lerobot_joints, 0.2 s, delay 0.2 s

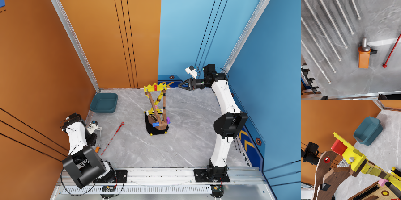R joints 1 118 129 -69 -72 -7, 435 -130 339, 13 96 -26, 60 -28 -75, 38. L joints 36 75 58 -71 -4 47, 165 440 110, -2 8 -100, -20 -98 -8, 51. Camera -129 51 876, 64 1 -76, 0 -100 -1
{"right_j1.pos": 1.5, "right_j2.pos": 117.7, "right_j3.pos": 128.8, "right_j4.pos": -69.3, "right_j5.pos": -72.2, "right_j6.pos": -7.2, "right_grip.pos": 40, "left_j1.pos": 35.9, "left_j2.pos": 74.9, "left_j3.pos": 57.6, "left_j4.pos": -70.7, "left_j5.pos": -4.1, "left_j6.pos": 46.9, "left_grip.pos": 54}

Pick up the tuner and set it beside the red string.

{"right_j1.pos": 1.5, "right_j2.pos": 117.7, "right_j3.pos": 128.8, "right_j4.pos": -69.3, "right_j5.pos": -72.2, "right_j6.pos": -7.2, "right_grip.pos": 40, "left_j1.pos": 36.2, "left_j2.pos": 76.2, "left_j3.pos": 57.6, "left_j4.pos": -74.0, "left_j5.pos": -3.0, "left_j6.pos": 47.4, "left_grip.pos": 54}
